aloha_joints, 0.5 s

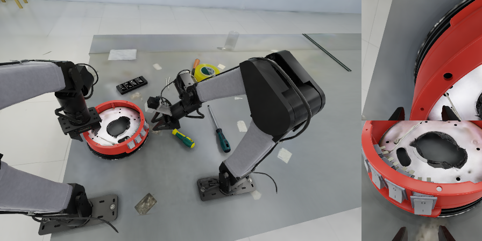R joints 18 95 45 -21 -48 -65, 252 -9 56, -3 79 -62, 100 3 -1, 35. L joints -7 87 57 -65 -6 -34, 230 224 67, -7 12 -99, 45 -88 -14, 40. Camera -80 1 555, 55 -18 -81, -19 -98 9
[-0.130, 1.514, 1.000, -1.129, -0.104, -0.599, 0.44, 0.317, 1.653, 0.793, -0.367, -0.843, -1.133, 0.38]

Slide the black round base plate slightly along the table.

[-0.130, 1.515, 1.000, -1.129, -0.104, -0.599, 0.44, 0.312, 1.638, 0.794, -0.383, -0.847, -1.143, 0.37]
